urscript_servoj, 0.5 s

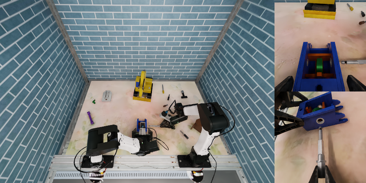R joints 8 106 45 -32 -57 -73, 233 -131 33, -15 82 -55, 95 -3 -31, 12. L joints -81 104 44 -11 -59 -68, 192 20 54, 87 -4 -48, -3 -100 2, 92. Camera -130 62 874, 64 -1 -77, 0 -100 1
servoj([0.1447, 1.8542, 0.7886, -0.5573, -0.9883, -1.2687]) # right
rq_move(220) # right
servoj([-1.4069, 1.8075, 0.7740, -0.1945, -1.0308, -1.1919]) # left
rq_move(1) # left

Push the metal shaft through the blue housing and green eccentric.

servoj([0.1447, 1.8542, 0.7898, -0.5572, -0.9880, -1.2687]) # right
rq_move(254) # right
servoj([-1.3982, 1.8071, 0.7661, -0.1931, -1.0097, -1.1745]) # left
rq_move(0) # left
